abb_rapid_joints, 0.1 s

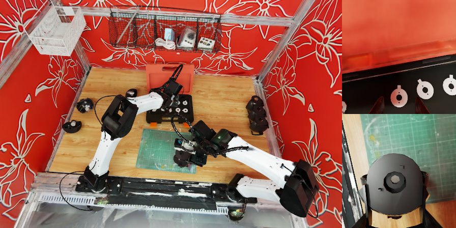R joints 50 67 45 -50 -10 -29, 133 -103 106, 6 34 -94, 98 -18 0, 59. L joints -37 130 96 -19 -19 -23, 486 11 55, 64 -7 -76, -12 -99 -1, 36. Camera -153 -9 897, 54 1 -84, 6 -100 2
T_ROB_R: MoveAbsJ [49.6,67.1,44.5,-49.9,-10.2,-29.5], vmax, fine, tool0;
T_ROB_R: g_MoveTo 58.6;
T_ROB_L: MoveAbsJ [-37.4,130.5,96.3,-19.2,-19.4,-22.9], vmax, fine, tool0;
T_ROB_L: g_MoveTo 35.5;

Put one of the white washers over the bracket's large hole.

T_ROB_R: MoveAbsJ [53.2,73.7,48.9,-52.2,-5.8,-26.6], vmax, fine, tool0;
T_ROB_R: g_MoveTo 47.4;
T_ROB_L: MoveAbsJ [-37.4,132.5,93.6,-13.8,-19.0,-23.1], vmax, fine, tool0;
T_ROB_L: g_MoveTo 36.8;
